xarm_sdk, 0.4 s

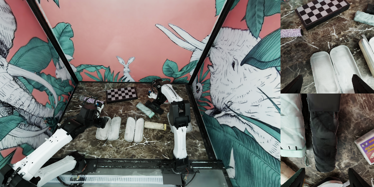R 423 -219 77, 1 -1 -100, 76 -65 1, 72. L 258 190 169, 63 -22 -75, -33 -94 0, 83. Camera -119 -60 889, 63 -1 -77, 1 -100 1
right.set_servo_cartesian([423.3, -218.8, 77.4, 179.2, -0.3, 49.7])
right.set_gripper_position(648)
left.set_servo_cartesian([258.4, 190.2, 168.7, -179.7, -41.5, -19.7])
left.set_gripper_position(748)

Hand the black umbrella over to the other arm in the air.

right.set_servo_cartesian([420.4, -218.9, 64.3, 180.0, -0.2, 50.2])
right.set_gripper_position(640)
left.set_servo_cartesian([258.5, 190.4, 168.7, -179.7, -41.5, -19.6])
left.set_gripper_position(747)
